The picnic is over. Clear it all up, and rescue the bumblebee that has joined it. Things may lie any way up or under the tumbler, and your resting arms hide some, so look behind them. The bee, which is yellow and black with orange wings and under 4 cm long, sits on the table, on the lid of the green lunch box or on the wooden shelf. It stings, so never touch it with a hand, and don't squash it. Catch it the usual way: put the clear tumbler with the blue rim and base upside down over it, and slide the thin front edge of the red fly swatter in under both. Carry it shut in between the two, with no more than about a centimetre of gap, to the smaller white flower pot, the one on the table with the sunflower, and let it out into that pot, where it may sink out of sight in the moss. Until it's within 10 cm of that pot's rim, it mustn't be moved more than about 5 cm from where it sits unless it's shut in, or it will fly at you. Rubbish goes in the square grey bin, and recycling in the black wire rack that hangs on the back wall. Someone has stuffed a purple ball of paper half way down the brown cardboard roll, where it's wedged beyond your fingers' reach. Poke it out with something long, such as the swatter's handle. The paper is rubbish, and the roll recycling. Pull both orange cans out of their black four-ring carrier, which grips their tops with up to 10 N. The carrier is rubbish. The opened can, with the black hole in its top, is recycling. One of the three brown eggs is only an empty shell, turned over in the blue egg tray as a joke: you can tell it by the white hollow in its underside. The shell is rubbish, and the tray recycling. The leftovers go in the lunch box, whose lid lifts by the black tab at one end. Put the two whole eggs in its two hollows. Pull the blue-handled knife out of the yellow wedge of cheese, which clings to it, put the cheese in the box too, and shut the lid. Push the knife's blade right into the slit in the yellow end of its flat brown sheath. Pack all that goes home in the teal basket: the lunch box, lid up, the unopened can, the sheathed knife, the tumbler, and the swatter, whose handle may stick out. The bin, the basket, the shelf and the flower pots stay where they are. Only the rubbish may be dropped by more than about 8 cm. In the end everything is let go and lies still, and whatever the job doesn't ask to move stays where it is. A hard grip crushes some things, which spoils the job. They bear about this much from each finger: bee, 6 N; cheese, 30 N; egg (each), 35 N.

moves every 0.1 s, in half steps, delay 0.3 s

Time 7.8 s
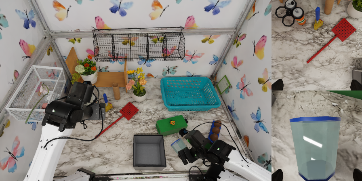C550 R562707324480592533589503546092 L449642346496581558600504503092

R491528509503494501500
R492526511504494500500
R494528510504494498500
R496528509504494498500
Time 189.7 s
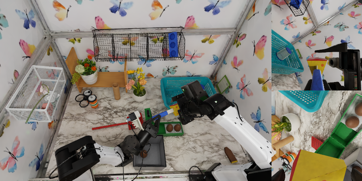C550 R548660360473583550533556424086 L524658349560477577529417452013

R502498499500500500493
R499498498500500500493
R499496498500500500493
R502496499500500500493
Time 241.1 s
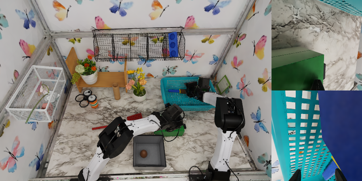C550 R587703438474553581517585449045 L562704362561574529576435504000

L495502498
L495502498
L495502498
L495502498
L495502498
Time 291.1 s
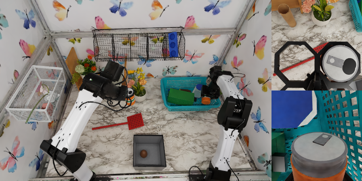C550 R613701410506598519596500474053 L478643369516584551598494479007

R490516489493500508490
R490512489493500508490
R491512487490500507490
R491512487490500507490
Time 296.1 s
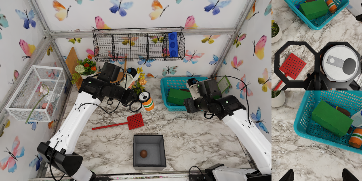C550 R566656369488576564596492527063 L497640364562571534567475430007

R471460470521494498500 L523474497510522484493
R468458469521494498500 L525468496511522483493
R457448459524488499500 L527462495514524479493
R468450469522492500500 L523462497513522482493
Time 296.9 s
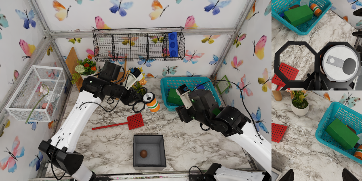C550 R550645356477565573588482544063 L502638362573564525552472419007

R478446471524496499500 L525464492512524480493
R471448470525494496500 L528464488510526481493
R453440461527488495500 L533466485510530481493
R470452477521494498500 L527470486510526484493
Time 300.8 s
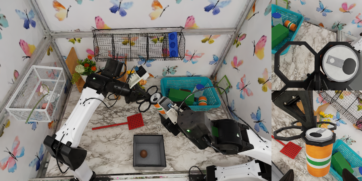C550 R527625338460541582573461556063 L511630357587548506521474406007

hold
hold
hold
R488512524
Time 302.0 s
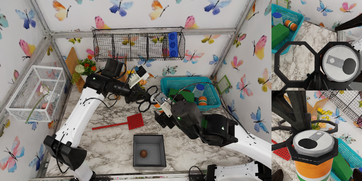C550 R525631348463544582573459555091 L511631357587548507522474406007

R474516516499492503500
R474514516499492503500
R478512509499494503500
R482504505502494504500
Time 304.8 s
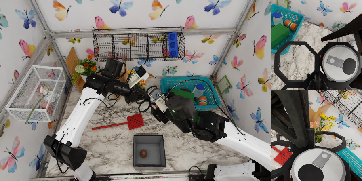C550 R520632353459542581572461557063 L511631357587548507522474406007

R503496501501500502460
R502496499
R513510495 L488484502496502500493
R527526491 L474468502492502502493
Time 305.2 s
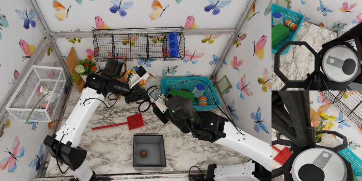C550 R520633353459542581572461557053 L511631357587548507522474406007

R535538489 L476470501493504499493
R543550487497500495490 L479478504
R545558490494502488490 L479486507
R529536494496500493490 L493492495
R520518494 L500496491
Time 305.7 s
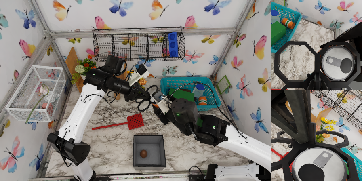C550 R521634352456538581574464557053 L509628358587550504521471407007

R518512495 L500494491
R516508496 L500496496
R514508497
R511504499
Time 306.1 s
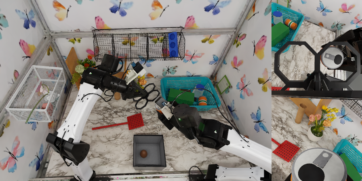C550 R526642351458543580572461558053 L508627358587549505522471407007

R505498502 L499504507501498502493
R500492504504502503490 L498500510505496502493
R500490504 L500498509505496502493
R500492504 L500498509505496502493
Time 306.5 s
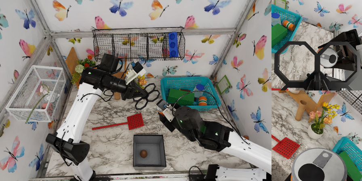C550 R528645350458543580571461558053 L508626357588548503520471406007

R502494504 L498498510505496502493
R502496504 L500498509505496502493
R502496504 L498498510505496502493
R502496504 L500498509505496502493
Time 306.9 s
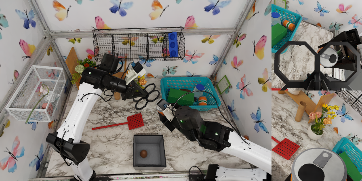C550 R528644350458543580571461558053 L508626357588548503520471406007

R502498504 L498498505
L499498503
hold
hold
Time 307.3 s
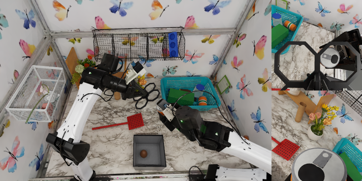C550 R527644351458542580572461558053 L508626358587548505521473406007

hold
L500498496
L500498496
L500498496
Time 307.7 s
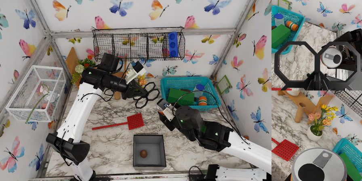C550 R527644351458542581572461557053 L508626359587549506522474406007

L498498496
L498498496
L500498496
R517494520502502504490 L502522479498506501493
R535490542505504506490 L507548461495510503493
R547484557507502510490 L507568449493514504493
R531478538508496512490 L513550460498514501493
R516470539512492514490 L513548464500514500493
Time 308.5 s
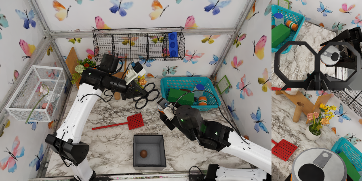C550 R530644353461541582574461555053 L507628357587549505522472406007

R504470547513492516490 L515552463502516499493
R508472563513494516490 L515566452498518501493
R500476552511494512490 L514550461500516500493
R489468553513494516490 L514550461502516499493
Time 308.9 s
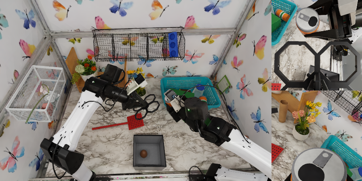C550 R538643363465538586578461549053 L508638350585552498518468407007

R485456557517494520490 L514552457501516497493
R488446569522498525490 L513566446497518499493
R492442558521500523490 L512550458497516499493
R484430556526500525490 L513550460499516498493
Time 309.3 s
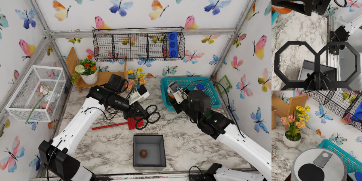C550 R542642374466532588582463545053 L509648343584554491512465407007

R479420560528502528490 L514556457499516498493
R479414572532504531490 L512568444496518500493
R484420560528504528490 L511552456497516499493
R483416558529506530490 L511550461497514499493
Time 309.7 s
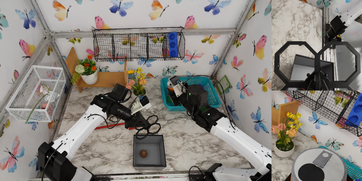C550 R542640384468525592586466539053 L511657335582555484507463407007

R480410562531508534490 L511554461496512500493
R478406575534510534490 L510564450493512504493
R480410578534514536490 L509560461493510504493
R479410576534514536490 L508550476496506502493
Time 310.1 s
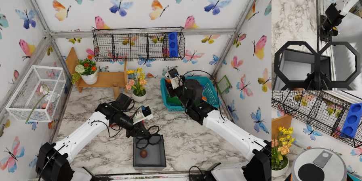C550 R539635397471511595590471531053 L512669327579556476501460408007

R479408569534514536490 L504544487498504501493
R476406566535514538490 L503552492
R475406565535514538490 L502560495496502502493
R473412561533514537490 L502564499
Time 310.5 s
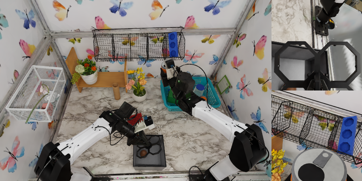C550 R535628411478496597595479521053 L513677321577557471497457410007

R474424554529512535490 L504556500
R475434542526508529490 L505550502
R476444533522506525490 L504542500
R479452524518504522490 L504536498
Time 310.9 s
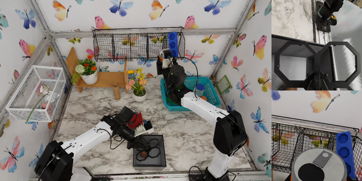C550 R533621422488482598599489510053 L512684321577556471497457410007

R478460518516502519490 L503534496496502505493
R478466514513500516490 L500532496494502505493
R478472509511498512490 L500530496494500505493
R482482505505496506490 L499522498496500505493
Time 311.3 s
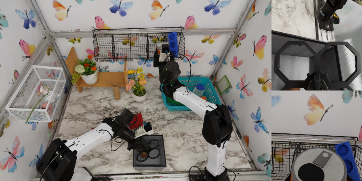C550 R531614430497471596600499503053 L513688321578556472497459409007

R485488501504494503490 L498514501
R484492499502494499490 L500506504498500501493
R485496501501494497490 L501502506500500500493
R487496500501494497490 L501502506
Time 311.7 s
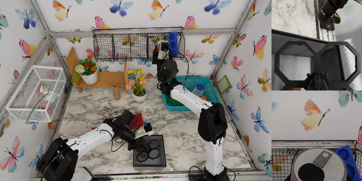C550 R531613432500468595600501501053 L513689321578556472497459409007

R485496501501494497490 L502502504
R485496501501494497490 L502502504
R485496501501494497490 L502502504
R485496501501494497490 L502502504
R485496501501494497490 L502502504
R487496500501494497490 L502502504
R488496502502494499490 L502504504
R491496500 L499506503
R494498501 L498504501
hold
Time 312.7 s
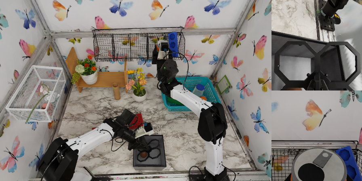C550 R530613432498468595600501502053 L513689322578556472496459409007

hold
hold
hold
L499500498498500501524
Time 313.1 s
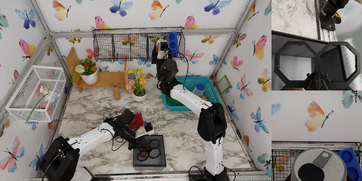C550 R529612432496467594600500504053 L514689322578556472496459409007

L499500498500500500524
L500500500500500500518
hold
hold
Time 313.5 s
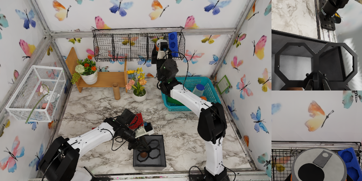C550 R529613432496467594600500504053 L513689322578556472496459409021

hold
R499512525498498501490
R498522553
R499534572
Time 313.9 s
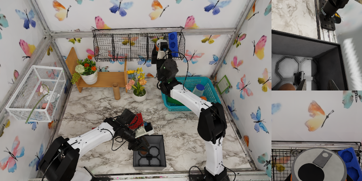C550 R529613432496467594600500504053 L513689322578556472496459409030

R503546580495498498490
R508536554493498499490
R507524539
R506514529
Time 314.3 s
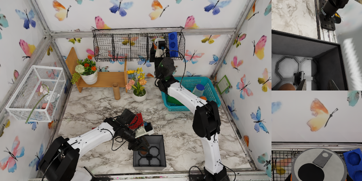C550 R527615439496467594600501505053 L513689322578556472496459409030

R503512532
R504524534
R504530534
R508528529
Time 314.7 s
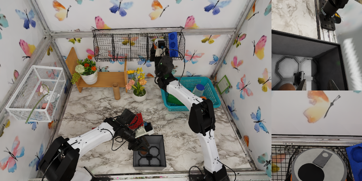C550 R528619446495468595600501505053 L513689322578556472496459409030

R509516522
R511508517503502501490
R509506513
R508510516
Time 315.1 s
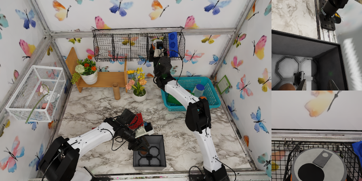C550 R527625451494470595600500506053 L513689322578556472496459409030

R509512518504504500490
R512508514
R512506510
R511510508
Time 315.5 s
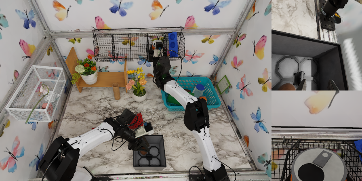C550 R527626452495469595600500506053 L513689322578556472496459409030

R510510506
R510510506
R511510508
R508510507
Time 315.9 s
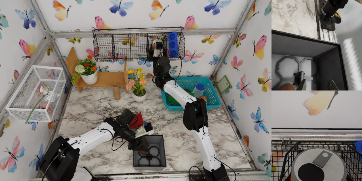C550 R527625453495467594600501505053 L513689322578556472496459409030

R507510505
R502508504
R499508503
R499508503
R499508503
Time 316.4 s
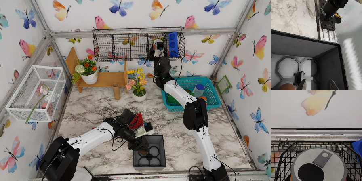C550 R528625454496466594600501504053 L513689322578556472496459409030

R499508503
R499508503
R498508501
R499508503
R499508503
R499508503
R499508503
R498508501497500499514 L499500498500500500524
R498508501497500499508 L499500498500500500524
R499508503497500499507 L499500498500500500513
R495512503
R496510502
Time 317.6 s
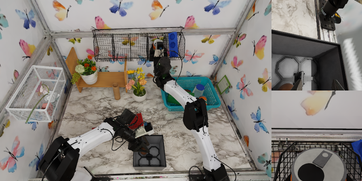C550 R529625454497466594600501504058 L513689322578556472496459409047

R496510502
R497510504
R497510504 L477482507
R497508504 L455464514
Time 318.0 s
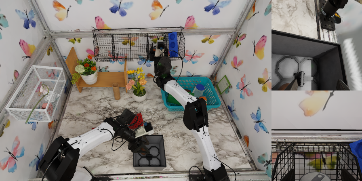C550 R529625454497466594600501503061 L513689322578556472496459409054

R497510504 L442450519
R497508504 L438460523505504506500
R496508502 L431482524507506514500
R498506501 L424504528506506524500
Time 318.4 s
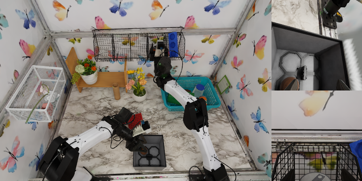C550 R529625454497466594600501503061 L509688325578557473499459409054

R498506501 L441518517503506523500
R498506501 L440526520505506527500
R498506501 L434528525508504529500
R498506501 L423528542511502535500
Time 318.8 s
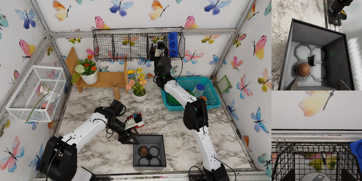C550 R529625454497466594600501503060 L498685333575562477502463407054

R498506501 L441524530510502528500
R498506501 L440526528508504529500
R498506501 L435528531509504531500
R498506501 L423530547511500535500
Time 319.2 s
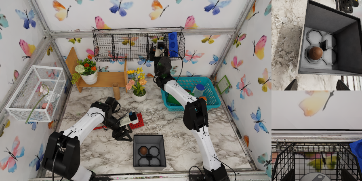C550 R529625454497466594600501503060 L491688338569570481506468405054

R499506503 L440522533508502528500
R499506503 L441522535510502528500
R499506503 L441524542513502529500
R498506501 L430526556515500533500
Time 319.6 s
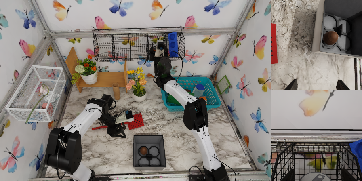C550 R529625454497466594600501504060 L482692344560579486510475404054

R498506501 L440524549512500528500
R499506503 L438524550513500529500
R499504503 L431526549514500531500
R499504503 L423526556515498533500
